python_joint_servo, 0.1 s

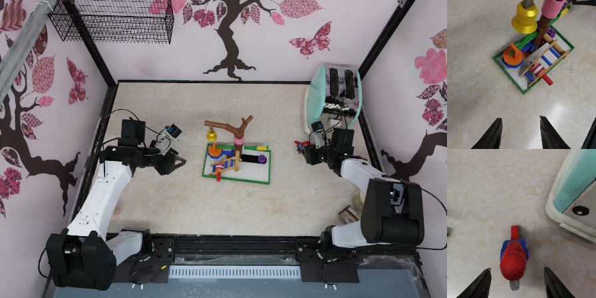R joints -5 85 37 -3 -16 -18, 360 -292 66, 63 21 -74, 31 -95 0, 57. L joints -4 68 52 -47 35 33, 262 187 174, 35 -60 -72, -75 -64 17, 41. Camera -120 42 918, 49 0 -87, 0 -100 0
right.servo_j([-0.083, 1.487, 0.651, -0.056, -0.281, -0.313])
right.gripper.move(0.057)
left.servo_j([-0.064, 1.185, 0.915, -0.813, 0.616, 0.568])
left.gripper.move(0.041)

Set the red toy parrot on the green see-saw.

right.servo_j([-0.091, 1.504, 0.635, 0.002, -0.330, -0.338])
right.gripper.move(0.058)
left.servo_j([-0.047, 1.155, 0.907, -0.824, 0.564, 0.636])
